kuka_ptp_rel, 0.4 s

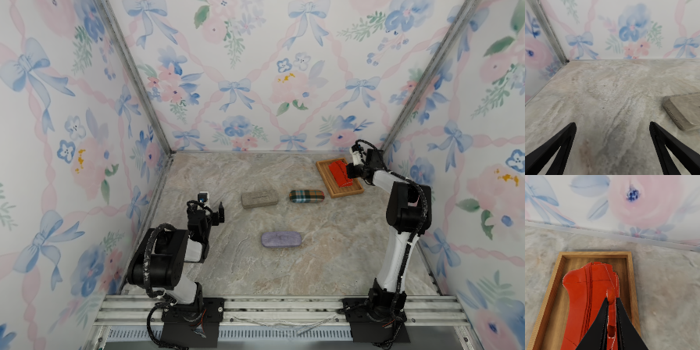R joints -8 128 92 -6 -16 -13, 591 -347 59, 74 16 -65, 21 -98 0, 9. L joints -3 90 14 58 -5 1, 367 298 71, 95 3 -31, 2 -100 -2, 93. Camera -126 88 875, 63 -1 -77, 0 -100 2

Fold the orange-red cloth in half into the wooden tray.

R: PTP_REL {A1 0.00, A2 -0.07, A3 -0.26, A4 0.30, A5 -0.04, A6 -0.03}
R: GRIP(26.2)
